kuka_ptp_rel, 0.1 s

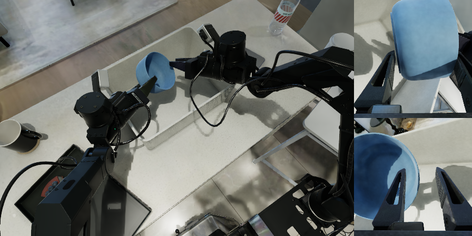R joints 12 119 -64 -41 18 24, 536 -173 218, 80 49 -33, 29 -81 -51, 35. L joints -31 139 -96 -36 -30 -40, 513 -65 227, 47 -87 -17, -51 -42 75, 64. Camera 193 34 724, 34 -21 -92, -52 -85 0

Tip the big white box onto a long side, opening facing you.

R: PTP_REL {A1 -0.51, A2 -0.67, A3 -0.14, A4 1.79, A5 0.06, A6 -0.53}
R: GRIP(35.2)
L: PTP_REL {A1 -0.10, A2 -3.15, A3 4.75, A4 -0.19, A5 1.15, A6 4.07}
L: GRIP(57.3)
